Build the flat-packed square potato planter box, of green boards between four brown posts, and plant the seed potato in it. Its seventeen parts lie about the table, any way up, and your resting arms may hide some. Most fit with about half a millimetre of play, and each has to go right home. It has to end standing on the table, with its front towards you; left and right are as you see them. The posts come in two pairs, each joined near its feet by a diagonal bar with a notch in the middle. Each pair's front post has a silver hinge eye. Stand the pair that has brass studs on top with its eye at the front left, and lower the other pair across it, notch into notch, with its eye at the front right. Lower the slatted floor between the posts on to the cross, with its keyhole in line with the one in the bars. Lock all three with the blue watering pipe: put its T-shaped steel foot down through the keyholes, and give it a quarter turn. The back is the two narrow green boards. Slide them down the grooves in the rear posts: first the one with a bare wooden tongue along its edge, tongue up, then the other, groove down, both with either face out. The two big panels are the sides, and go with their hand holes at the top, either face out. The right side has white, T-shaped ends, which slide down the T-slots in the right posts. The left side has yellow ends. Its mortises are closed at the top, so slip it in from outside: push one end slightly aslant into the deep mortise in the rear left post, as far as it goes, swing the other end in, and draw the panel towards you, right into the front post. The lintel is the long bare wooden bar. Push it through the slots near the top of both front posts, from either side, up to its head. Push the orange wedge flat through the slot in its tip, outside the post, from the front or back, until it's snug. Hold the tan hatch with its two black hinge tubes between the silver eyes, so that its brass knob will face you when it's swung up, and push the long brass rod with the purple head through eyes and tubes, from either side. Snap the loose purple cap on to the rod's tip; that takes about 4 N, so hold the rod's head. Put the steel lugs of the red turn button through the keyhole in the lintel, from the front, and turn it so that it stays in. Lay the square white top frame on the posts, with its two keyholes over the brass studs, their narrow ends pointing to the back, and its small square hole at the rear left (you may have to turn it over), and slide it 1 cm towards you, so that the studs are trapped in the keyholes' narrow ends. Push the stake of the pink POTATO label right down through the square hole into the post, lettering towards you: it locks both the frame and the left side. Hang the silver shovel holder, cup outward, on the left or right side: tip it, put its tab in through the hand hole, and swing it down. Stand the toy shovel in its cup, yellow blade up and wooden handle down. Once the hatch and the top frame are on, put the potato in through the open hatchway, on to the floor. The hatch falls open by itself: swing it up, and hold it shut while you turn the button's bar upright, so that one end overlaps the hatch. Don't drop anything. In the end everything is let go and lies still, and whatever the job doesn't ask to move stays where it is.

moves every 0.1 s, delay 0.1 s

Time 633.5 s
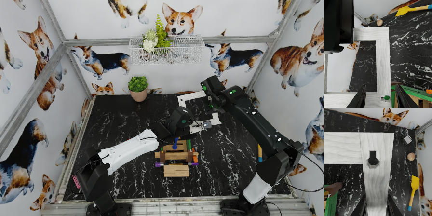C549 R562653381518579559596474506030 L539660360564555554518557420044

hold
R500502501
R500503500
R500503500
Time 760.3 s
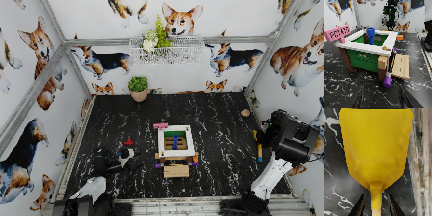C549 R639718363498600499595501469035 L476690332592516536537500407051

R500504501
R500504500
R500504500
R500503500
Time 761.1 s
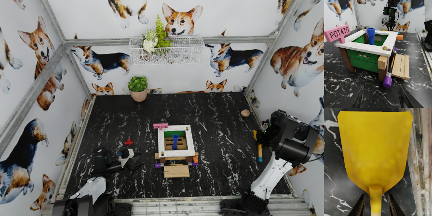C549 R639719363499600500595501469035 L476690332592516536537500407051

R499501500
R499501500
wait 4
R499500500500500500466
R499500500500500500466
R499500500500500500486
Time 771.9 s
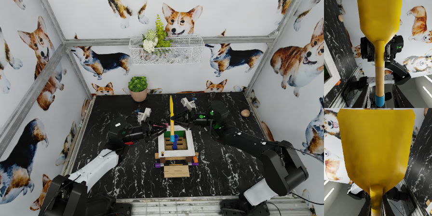C549 R510646357400497500497598521015 L505647348598497521501402481035

L513499510501497499500
L511498509501497499500
L509495508502497499500
L509493508503497499500
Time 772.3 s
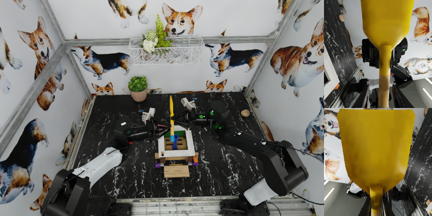C549 R510646357400497500497598521015 L509648349598498522501402482035

L509495508502498499500
L510497508
L508498507
L505497505
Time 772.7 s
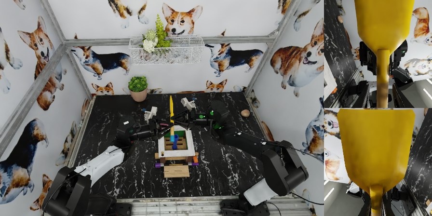C549 R510646357400497500497598521015 L512647350597497522501402482035

L503496505502498499500
L502496504502498499500
L502496504
L502496504
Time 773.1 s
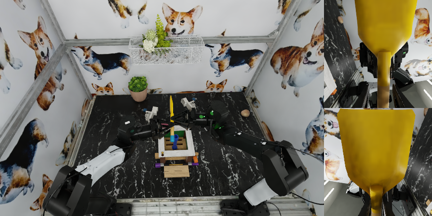C549 R510646357400497500497598520015 L512647351597497523502402482035

L501497503
L501498502
hold
hold
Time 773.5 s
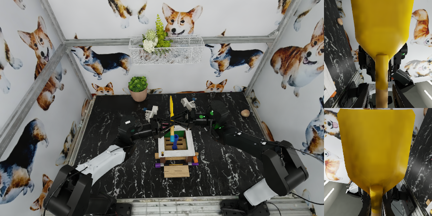C549 R510646357400497500498598520015 L513647351597497524501402481035

L500500500501500500466
L500500500500500500466
L500500500500500500485
L500500500500501500486
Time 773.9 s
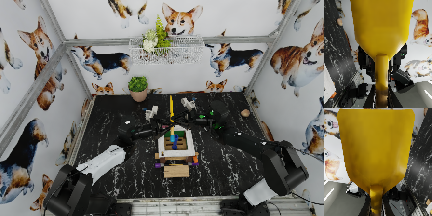C549 R510646357400497500497598520015 L513647352597496524501402480016

L500500500500501500486
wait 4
R499500500500500500514
R499500500500500500514
R507500500500500500512
R514500501 L499498499
R514500501 L499498498
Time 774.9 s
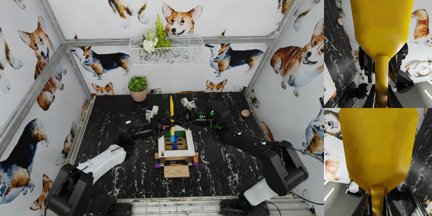C549 R510646357400497500498598520027 L513647352597497524501402481016

R516501500 L500498498
R516501496 L500498498
R516501494
R516499493
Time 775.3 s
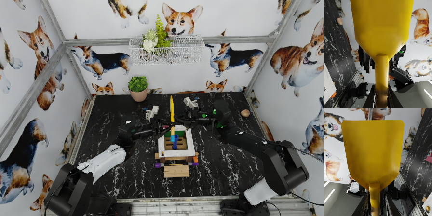C549 R513647359400498501498598518027 L513647352597497523501402481016

R515496493
R515495493503500501500
R515495493503500501500
R513495493503500501500
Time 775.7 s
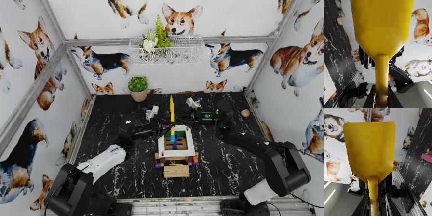C549 R517647359400498501499598517027 L513647352597496523501402481016

R510496493503499501500
R507497493503499501500
R506497493503499501500
R506497494503500501500
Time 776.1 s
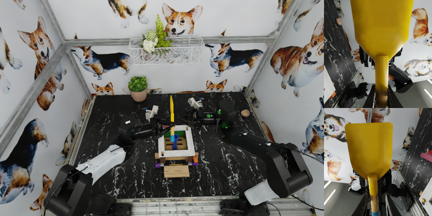C549 R518647358400498501498598517027 L513646351597496523501402480016

R506497495503500501500
R504497496503500501500
R502497497
R501498498
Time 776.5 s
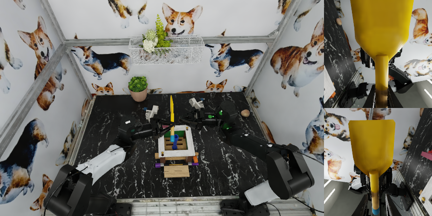C549 R519646357400497501498598519027 L513646351597496523501402480016

hold
hold
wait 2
R513494501499502497500 L500499502507498501490
R527488501497503495500 L500496504514497502490
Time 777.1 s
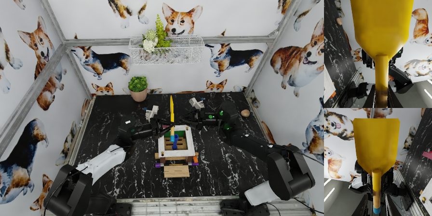C549 R520646357400497501497598520027 L513646351597496523501402480016

R528486501497503495500 L500496504516497502490
R520478500496503493505 L500493506521496503490
R510475501494503491505 L500491508525495503490
R505468501491505488505 L500489509529495503490
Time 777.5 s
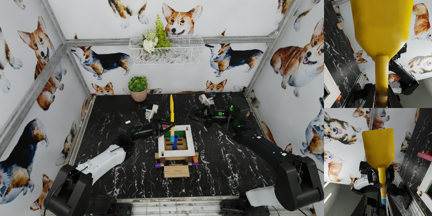C549 R528639358400501507503598519030 L513646352597496524504405468016

R504465501489507487500 L500489510531494503490
R503482501489507489500 L501492509524495502490
R500487502487508487500 L501494509522495502490
R497488503485509486500 L501495510521495502490
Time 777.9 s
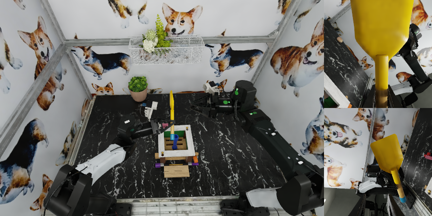C549 R529625358401509512511598517033 L513643353596493525508416446016

R496478505487510486500 L501496510520495502490
R496490503489507489500 L501495511524495503490
R497510503489504491500 L501493512527494503490
R498523505489502493500 L501492513529494504490
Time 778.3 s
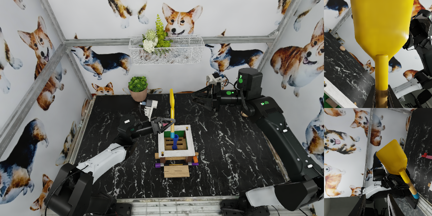C549 R529614358403518519521597512033 L513641354596490526511428432016

R497520506491501495500 L501492513531494504490
R497512504495500496500 L500493513531493504490
R496508503497500497500 L500493512531493504490
R497505503 L500494512531493504490
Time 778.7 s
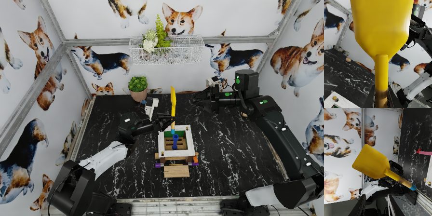C549 R529618359405524519525597504034 L514639355596487526516449415016

R498501502 L499493513532493504490
L499493513532493503490
R499497500 L499493513531493503490
L498493513531493504490
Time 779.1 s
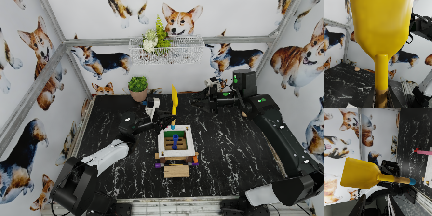C549 R529619359405526519527596502034 L514637357595483525521476405016

L498493513531493504490
L498493513531493504490
L499496512530494504490
L499497512530494505490
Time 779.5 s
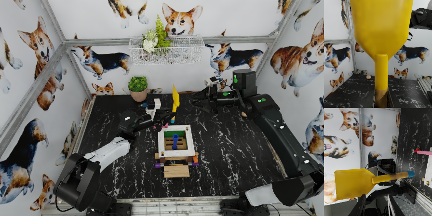C549 R528619359405526518527596503034 L514633359595479524526505404016

L498497512530494505490
L498496512530494505490
L498497512530494504490
L499499512529494505490
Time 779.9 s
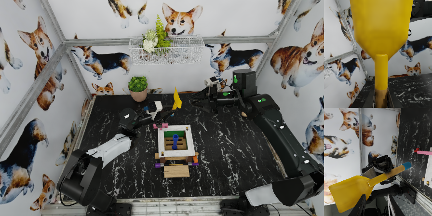C549 R528619359405526518527596503034 L515630361595476521529534411016

L499500512528494505490
L499500512528494505490
L499500512528494505490
L499501512528494505490
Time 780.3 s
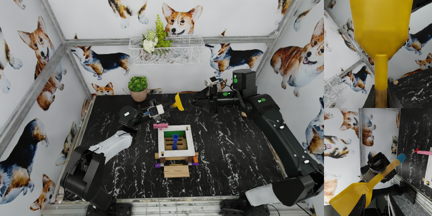C549 R528619359405526518527596503034 L515627362595473518531560426016

L499502513528494505490
L499502513528494505490
L499502514527494505490
L499503514526494505490
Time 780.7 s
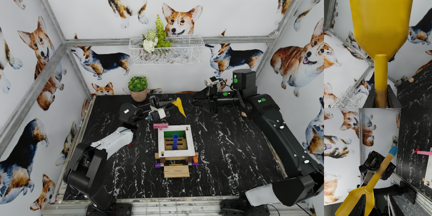C549 R528619359405526518527596503034 L515625364595472514531580448016

L500503514526494505490
L500507512518495504490
L500507513518495504490
L499508514519495504490
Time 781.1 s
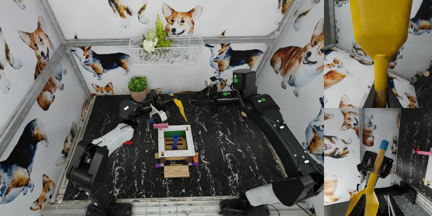C549 R528619359405526519527596503034 L515622365596472510530591472016

L499508515514495503490
L499508515515495504490
L500508515517495504490
L500508515513495504490
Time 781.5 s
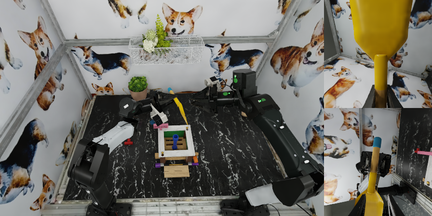C549 R528619359405526519527596503034 L515621366596472507528596492016

L499512515506496503490
L499515513499497503490
L499515513496498502490
L499515514494498502490
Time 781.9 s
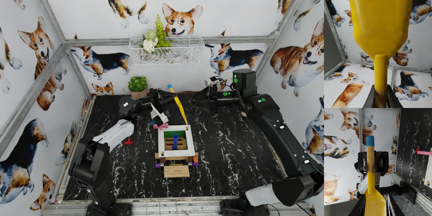C549 R528619359405526519527596503034 L515619366596473505527596505016

L499515514494498502490
L499513512494498501490
L500509508496498501490
L500504504
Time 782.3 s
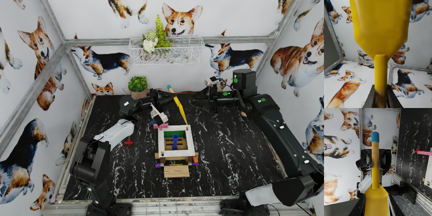C549 R528619359405526519527596503034 L515622369596475507525597502016

L500501502
hold
hold
hold
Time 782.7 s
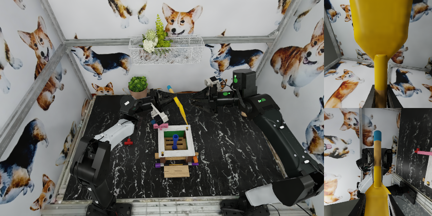C549 R528619359405526519527596503034 L515623370597475508525597501016

hold
hold
hold
hold
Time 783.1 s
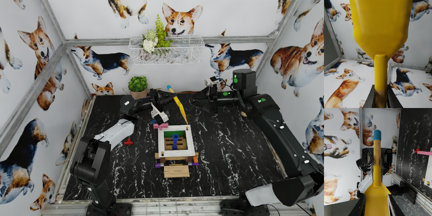C549 R528619359405526519527596503034 L515623370596475509525597501016

hold
R490504502500499501500
R482506504
R482507505
R484508509499500501500
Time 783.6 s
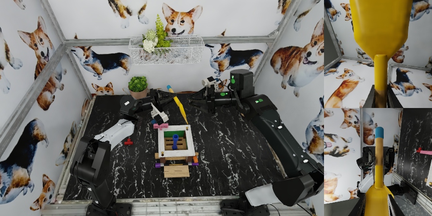C549 R525619359404525516526597504034 L515623370596475509525597501016

R487507510
R487506508
R488506506
R492504506
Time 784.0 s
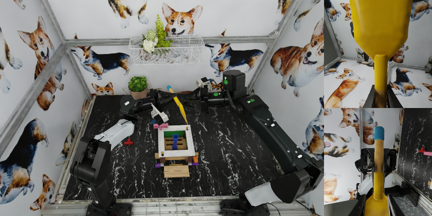C549 R520621360404524515525597504034 L515623370596475509525597501016

R493505506
R493505506
R492505506
R492506506
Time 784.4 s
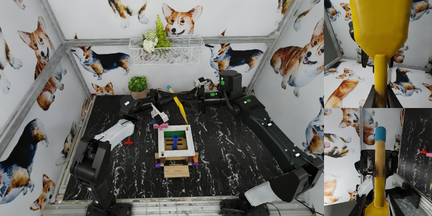C549 R517621361404524516525597504034 L515623370596475509525597501016

R494505505
R497504504
R499503503
R500503503
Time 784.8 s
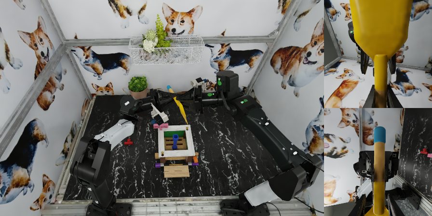C549 R515622361404524516525597503034 L515623370596475509525597501016

R500503503
R500503503
R500504502
R500503502
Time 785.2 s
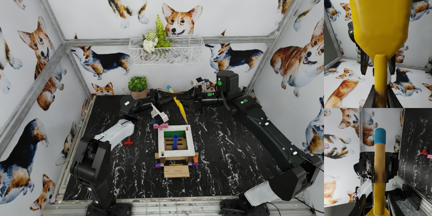C549 R516622361404524517525597504034 L515623370596475509525597501016

R500503501
hold
hold
hold
R500499500500500501467
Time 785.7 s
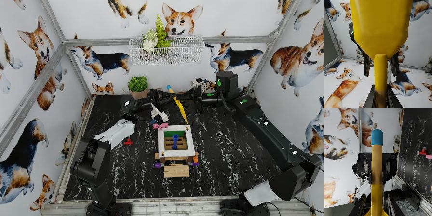C549 R515623362404524517525597503034 L515623370596475509525597501016

R500499500500500501467
R501499500500500501485
R501499500500500501486
R501499499500500500486
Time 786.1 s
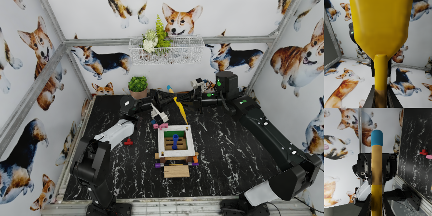C549 R515623362404524517525597503015 L515624370596475509525597501016

hold
hold
hold
R501498499
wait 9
L500499500500500499514
L500499500500500499513
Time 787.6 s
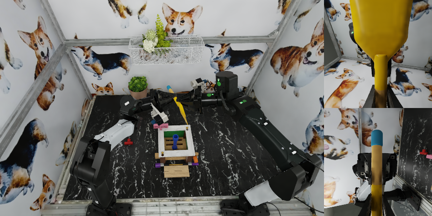C549 R515623362404524517525597502015 L515624370596475509525597501016

L494501499500500500512
L489504500
R500498500 L485507499
L481509499
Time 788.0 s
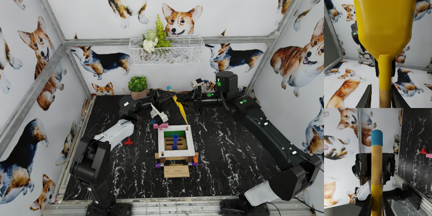C549 R515623362404525516525597502015 L514622370596474509526596502028

L482510499
L485510498
L488510497
L489511497498502502500
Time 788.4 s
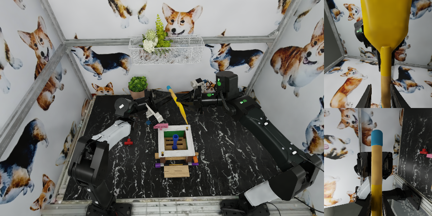C549 R515623362404524516525597502015 L509622370596473510527596504028

L489513498497502502500
L490514499496502503500
L493514500496502503500
L496513500496502503500
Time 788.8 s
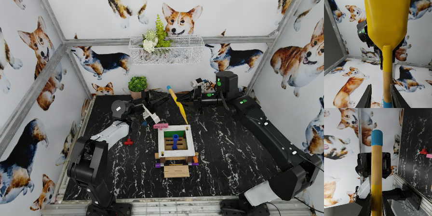C549 R515623362404524516525597502015 L506622369596472509528596505028

L497513501496502503500
L498514502495502503500
L498514502495501503500
L498514503495501503500
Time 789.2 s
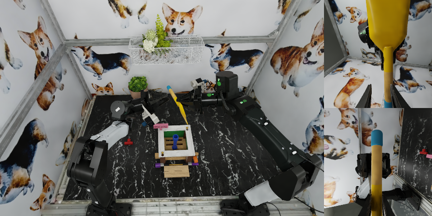C549 R515623362404524517525597502015 L506622368596472508528596505028

L499513503496501503500
L499509503497501502500
L501507503497501501500
L501506503497500501500
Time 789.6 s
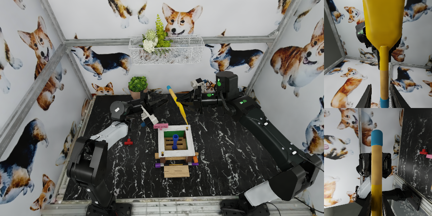C549 R515623362404524517525597502015 L505624368596474508526596503028

L501505503
L501504503
L500502502
hold
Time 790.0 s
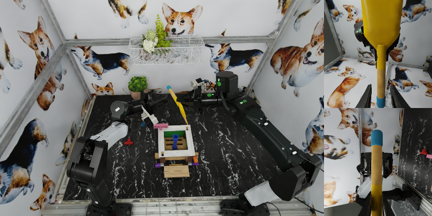C549 R515623362404524517525597503015 L505625368596475508525597500028

hold
R511509502492502499490
R523517503484504498490
R531524503477505497490
R533528500472505496490
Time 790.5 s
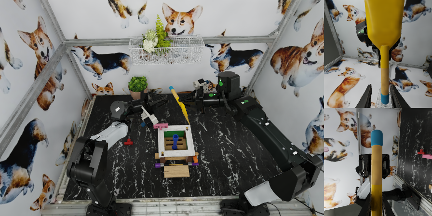C549 R519625364405526519526597497015 L505625368596475508525597501028

R528529494469504497490
R526529491467504497490
R523528491466504498490
R522528491465505498490
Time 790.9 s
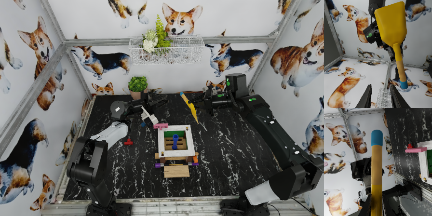C549 R529631365408534520528592474015 L505626369596475508525597501028

R519527492465505499490
R517527493464505499490
R515526493465506500490
R514524493465507500490
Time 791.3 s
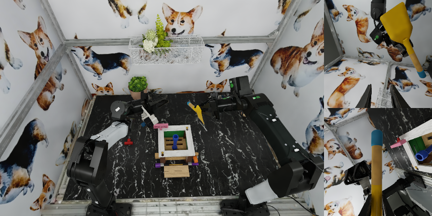C549 R536638364410541517528581448015 L505626369596475508525597501028

R512524491465507500490
R510526491464507501490
R507528490464508501490
R506529489464509501490
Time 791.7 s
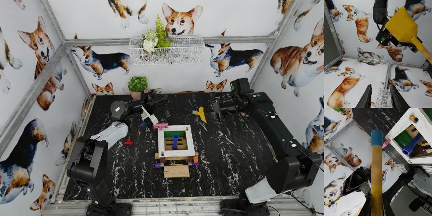C549 R541645363413547513524565428015 L505626369596475508525597501028

R504533488463509501490
R503536488463510501490
R501539488462510501490
R499541487462511501490
